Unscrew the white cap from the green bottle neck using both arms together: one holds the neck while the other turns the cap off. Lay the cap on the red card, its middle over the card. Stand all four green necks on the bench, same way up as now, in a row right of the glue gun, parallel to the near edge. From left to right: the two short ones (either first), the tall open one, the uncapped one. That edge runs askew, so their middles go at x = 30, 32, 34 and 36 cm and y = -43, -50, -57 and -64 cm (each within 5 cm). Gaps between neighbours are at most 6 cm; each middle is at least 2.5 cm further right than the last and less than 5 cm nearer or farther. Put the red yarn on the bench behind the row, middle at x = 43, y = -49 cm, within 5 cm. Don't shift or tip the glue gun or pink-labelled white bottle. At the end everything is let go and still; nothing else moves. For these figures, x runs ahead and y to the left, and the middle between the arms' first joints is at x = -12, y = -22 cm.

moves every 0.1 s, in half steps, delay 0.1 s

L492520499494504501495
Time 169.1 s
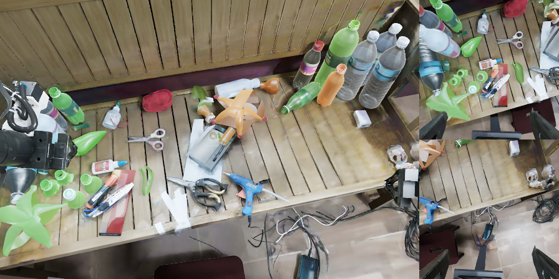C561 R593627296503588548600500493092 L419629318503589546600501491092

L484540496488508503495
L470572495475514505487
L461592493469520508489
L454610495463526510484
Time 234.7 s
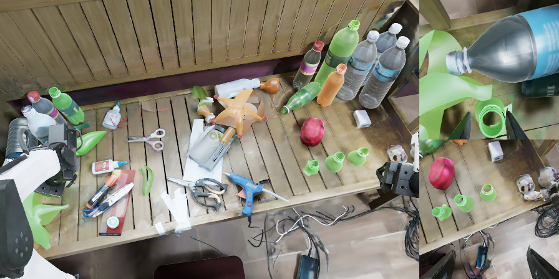C561 R610659314510582556598501481079 L379694320434575498502504600035

L504502502502500498492
L502500502502500498492
L502500502500500500492
L502500502500500500492
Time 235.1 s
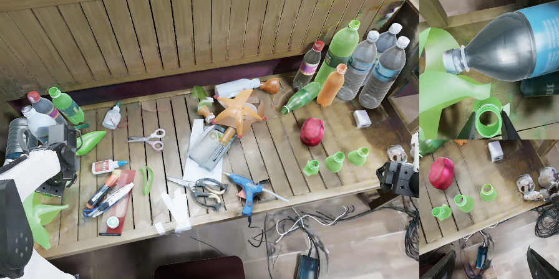C561 R610659314510582556598501481079 L379694320435576499503503600026

L500500502502500500495
L502500502500500500495
L504488502500500500506
L506476503
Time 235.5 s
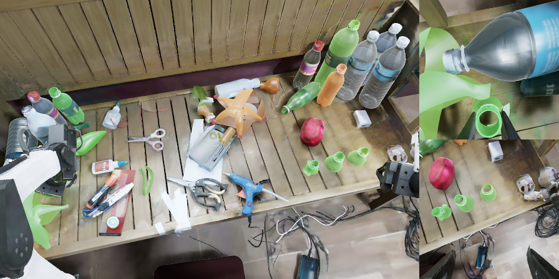C561 R610659314510582556598501481079 L379694320435576499503503600025

L509454505
L511432513
L511396525514500502500
L512366534520502504500
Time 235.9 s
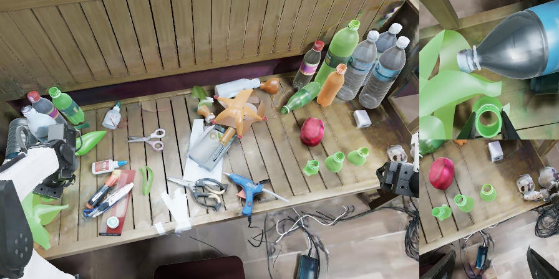C561 R610659314510582556598501481079 L380690317436577493502511599025

L551374542520526502500
L587398550520550502500
L619434548512574501500
L631462537504586500500
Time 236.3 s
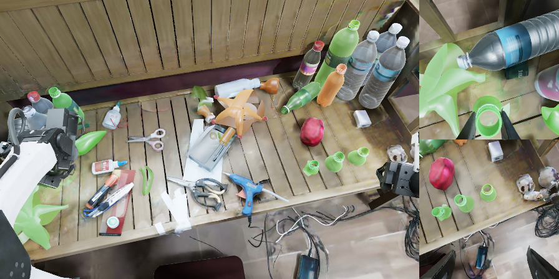C561 R610659314510582556598501481079 L389675323436576509517503598025

L638484528498592502500
L640492524494594503500
L644492525494596503500
L650492524496598504500
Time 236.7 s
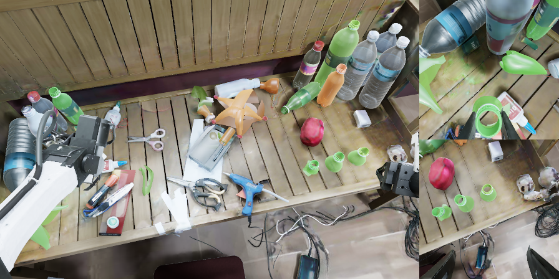C561 R610659314510582556598501481079 L415673331450576542565501576026

L659492519496598504500
L665494515496598504500
L668494510498594504500
L670496506498592504500
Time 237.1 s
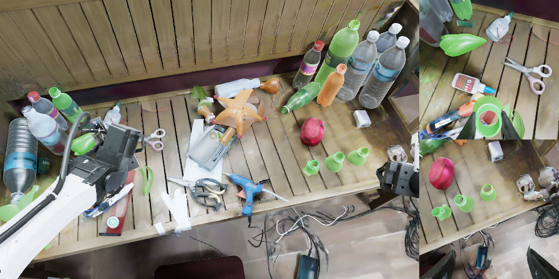C561 R610659314510582556598501481079 L441673336477576561594501535026

L673500500498590504500
L675502500498588504500
L681494503500588502500
L686480508502588498500
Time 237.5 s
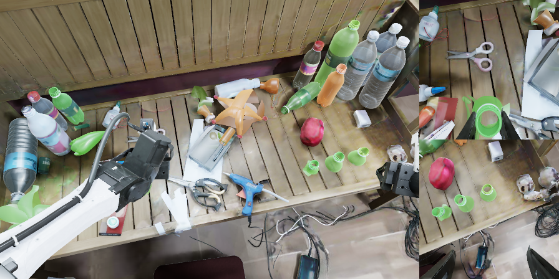C561 R610659314510582556598501481079 L464676336500577563600503496026

L689478506504584496500
L689478502504582496500
L690482496504576496500
L690482492505572495500
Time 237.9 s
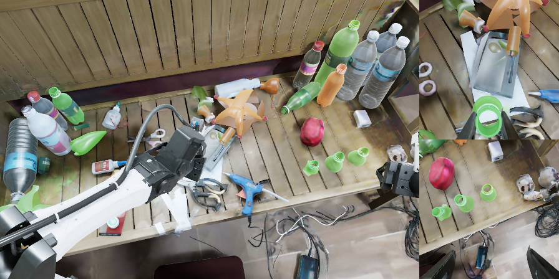C561 R610659314510582556598501481079 L492677337525578557590503456026

L689484488505562493500
L687484484505556493500
L684488477505548493500
L681492471503542494500
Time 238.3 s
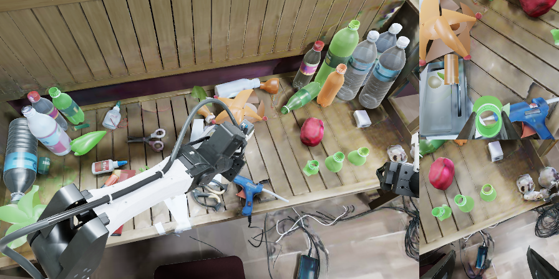C561 R610659314510582556598501481079 L525679336543577546571503429026

L675498470503536494500
L672502472503532494500
L637522484503524494500
L605542496503518492500
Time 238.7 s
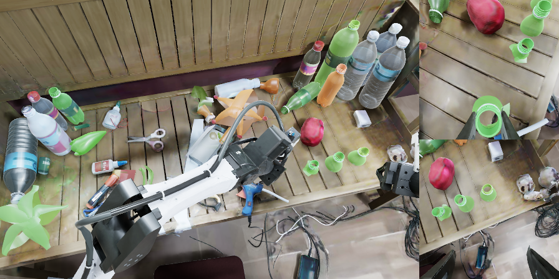C561 R610659314510582556598501481079 L551683333551577539558503419026

L568546504501510494500
L553540508503508494500
L542522503503506494500
L534512500503506492500
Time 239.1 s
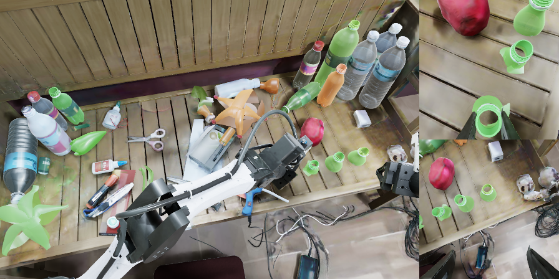C561 R610659314510582556598501481079 L558694335551578537556502417026

L527506495503506494500
L521504490500506496500
L518504488
L518504488
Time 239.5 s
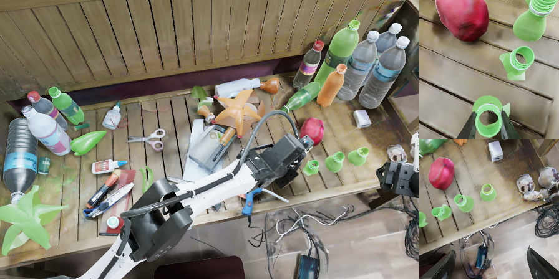C561 R610659314510582556598501481079 L559694336552576538556503417026

L518504488
L518504488
L518504488
L513502489
L509502489
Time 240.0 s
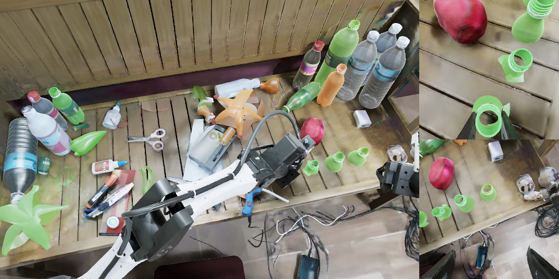C561 R610659314510582556598501481079 L560694336553576538555503417026

L507504491
L505502495
L502502496
hold
